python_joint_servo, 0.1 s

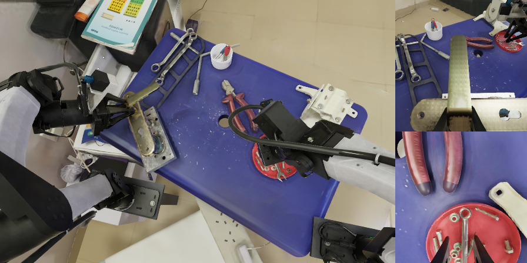R joints 53 93 53 -36 6 25, 206 -61 36, 23 14 -96, 47 -88 -2, 26. L joints 40 74 46 -74 56 96, 212 305 145, 45 -70 -55, -80 -59 11, 22. Camera 33 35 664, 27 16 -95, 20 -97 -10
right.servo_j([0.931, 1.632, 0.931, -0.622, 0.110, 0.434])
right.gripper.move(0.026)
left.servo_j([0.691, 1.287, 0.811, -1.291, 0.978, 1.671])
left.gripper.move(0.022)

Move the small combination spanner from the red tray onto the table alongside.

right.servo_j([0.925, 1.649, 0.894, -0.582, 0.107, 0.427])
left.servo_j([0.681, 1.291, 0.787, -1.259, 0.984, 1.656])
left.gripper.move(0.000)
